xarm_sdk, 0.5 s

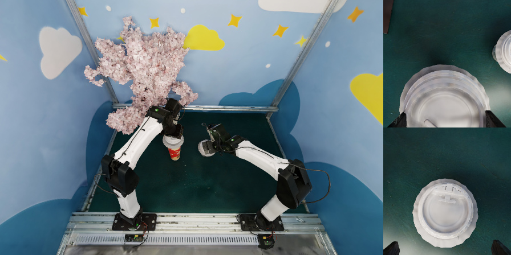R 361 -75 150, 54 21 -82, 35 -93 -1, 91. L 370 136 238, 36 -10 -93, -25 -97 1, 71. Camera -120 60 895, 63 -2 -78, 0 -100 3
right.set_servo_cartesian([361.3, -75.1, 150.0, -179.6, -35.0, 20.5])
right.set_gripper_position(843)
left.set_servo_cartesian([370.3, 136.0, 238.0, 179.2, -21.8, -14.1])
left.set_gripper_position(663)

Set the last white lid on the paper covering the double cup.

right.set_servo_cartesian([361.0, -75.4, 150.0, -179.5, -35.0, 20.6])
right.set_gripper_position(848)
left.set_servo_cartesian([370.1, 135.7, 237.4, 179.2, -21.8, -14.3])
left.set_gripper_position(847)
